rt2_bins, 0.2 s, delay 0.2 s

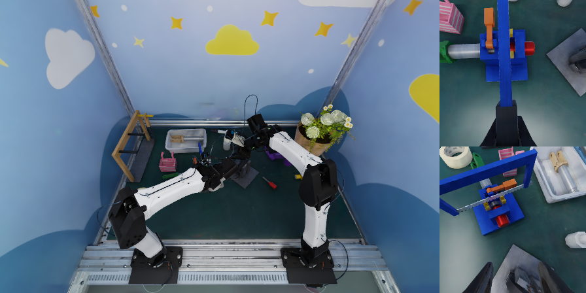R 401 -8 193, 13 69 -72, 98 -19 1, 47. L 262 104 165, 51 15 -85, 25 -97 -1, 16. Camera -142 54 870, 65 0 -76, 0 -100 0

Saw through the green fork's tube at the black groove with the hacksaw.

0 128 128 128 128 128 128 128 129 129 122 128 128 128 255
